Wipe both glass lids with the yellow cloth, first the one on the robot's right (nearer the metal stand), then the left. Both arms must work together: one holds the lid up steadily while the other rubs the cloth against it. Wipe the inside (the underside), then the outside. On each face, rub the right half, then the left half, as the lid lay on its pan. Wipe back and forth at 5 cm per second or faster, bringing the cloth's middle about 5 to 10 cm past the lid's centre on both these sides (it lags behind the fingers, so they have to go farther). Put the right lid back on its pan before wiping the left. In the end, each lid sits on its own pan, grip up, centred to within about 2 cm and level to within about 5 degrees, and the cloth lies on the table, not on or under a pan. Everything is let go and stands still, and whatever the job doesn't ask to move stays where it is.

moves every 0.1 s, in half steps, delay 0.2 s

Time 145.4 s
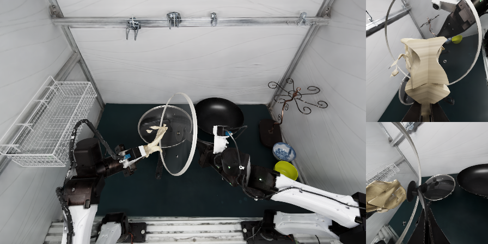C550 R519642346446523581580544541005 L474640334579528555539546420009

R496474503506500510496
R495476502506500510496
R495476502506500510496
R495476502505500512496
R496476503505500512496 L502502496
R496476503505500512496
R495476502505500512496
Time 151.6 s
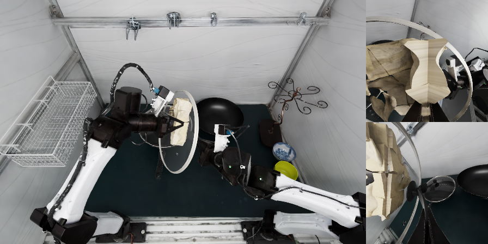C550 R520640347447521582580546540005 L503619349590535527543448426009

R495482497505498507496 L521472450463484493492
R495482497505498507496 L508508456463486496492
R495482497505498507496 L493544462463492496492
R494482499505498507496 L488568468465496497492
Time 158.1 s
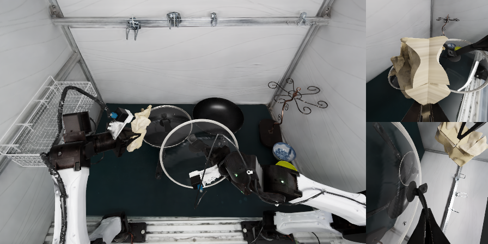C550 R521632333447533578453412506005 L466630345572541556559507420009

R485534494524498422496 L519488490548518533492
R490548497521502420496 L541482495537520525492
R499556502522506418496 L564478500524520518492
R507558504524508415496 L579474509515520510492
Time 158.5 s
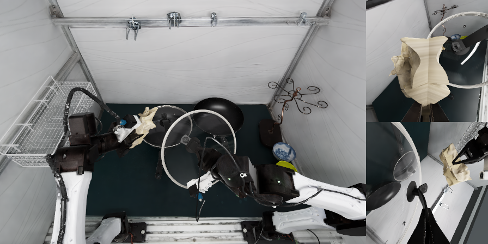C550 R511629328444536575436424488005 L468632347569543558550530419009

R510556503526510414496 L578472515508514507492
R526552514526514428496 L550468513506504501492
R541550525524516440496 L545462509507502499492
R556548535523520449496 L541458500508504498492
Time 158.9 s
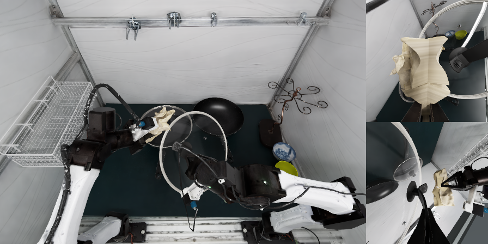C550 R503631322446544572423439480005 L482634350572548550537534414009

R557544538521522452496 L548452496509508496492
R555540537522522455496 L535456494506506494492
R554538539521522457496 L529462493506504494492
R551536537522522460496 L528458490506506494492
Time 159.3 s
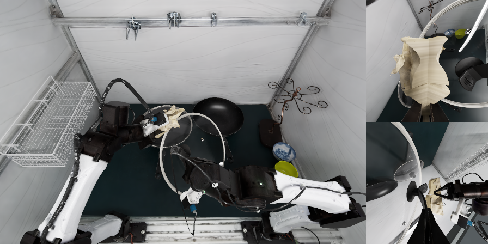C550 R504632321447546571421443479005 L487633353571550549535535413009

R545532534519520465496 L530456487506506494492
R540526526516518470496 L529458489506506494492
R534520521512514477496 L526462487504506493492
R528512515510512485496 L524462486504506493492
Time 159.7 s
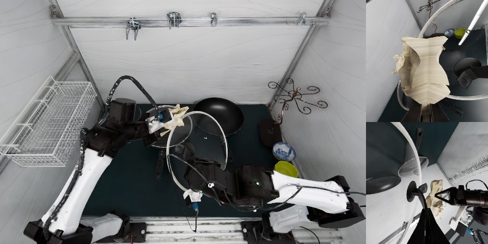C550 R507635324455548576415452479005 L491633355571551548534535413009

R521506511508510490496 L524460486505506491492
R514498508507508495496 L523460483505508491492
R509496505505504498496 L517460482505506491492
R505496503 L512458482507506492492
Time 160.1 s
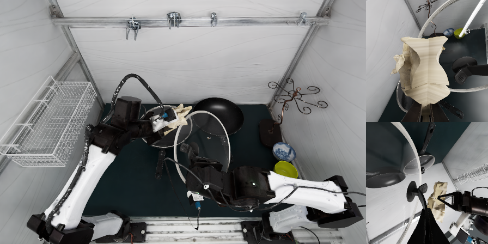C550 R509638326461548579411459481005 L493633356571552547533535412009

L509460480508506490492
L510460478508506490492
L510462478505506491492
L508462477505506491492
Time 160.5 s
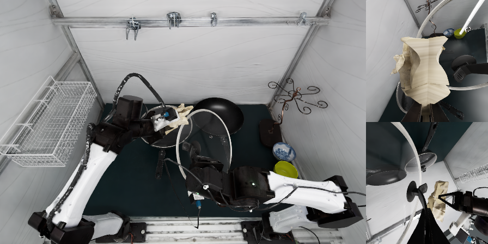C550 R510637326463547580410460482005 L494633356571552547532535412009

L507464479505506491492
R498496499 L503474481504504493492
R498496499 L504484484503504495492
R498496499 L504490489
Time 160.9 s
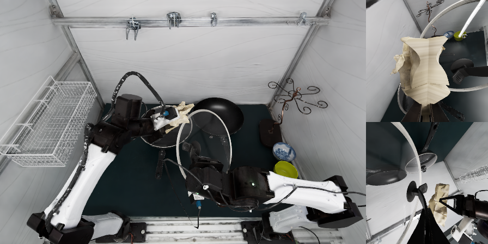C550 R510638326463547580410461482005 L494629355573550547532536413009

R498496499 L503496495
hold
hold
hold
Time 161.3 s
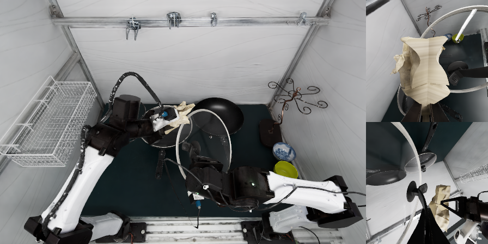C550 R510637326463547580410460481005 L495628353574548547532536412009

L498502504
L499502502
L499502502
L499504502
L499504502
L499504502
L499504502
L499506502
L528514499493508505492
L557524499487516507492
L573530499484522509492
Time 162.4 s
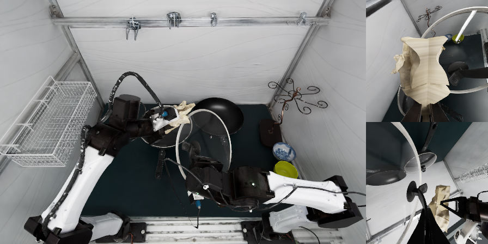C550 R510637326463547580410460481005 L495628353575548547532537412009

L579520502482520513492
L579506497481516515492
L579490493482516513492
L536526501478508506492
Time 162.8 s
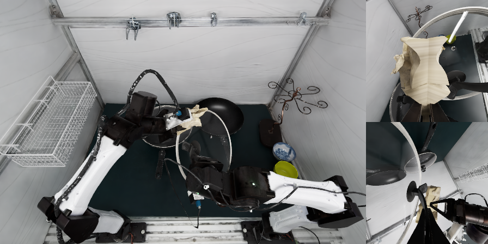C550 R510637326463546580410460481005 L507630354578553535520532407009

L492568511472500501492
L467594519467498493492
L471568516474496493492
L498514524478494495492
